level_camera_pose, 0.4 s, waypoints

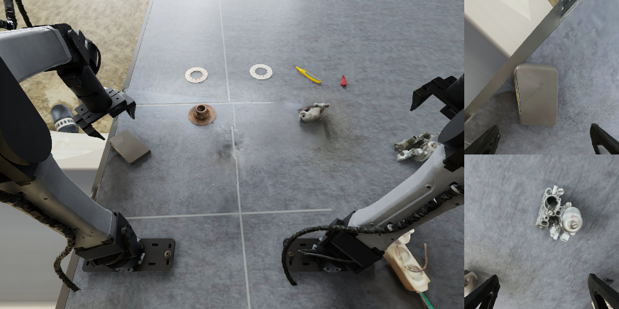R 491 409 334, 13 99 7, 43 1 -90, 93. L -317 472 363, -1 100 3, 67 -1 74, 93. Camera 560, 0 87 50, 100 0 0
R623602333513599507543501410093 L421618341499600503567499574093

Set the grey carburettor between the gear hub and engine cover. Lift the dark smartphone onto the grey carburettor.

R632608334515599503525500403093 L421619339500600499566501575093
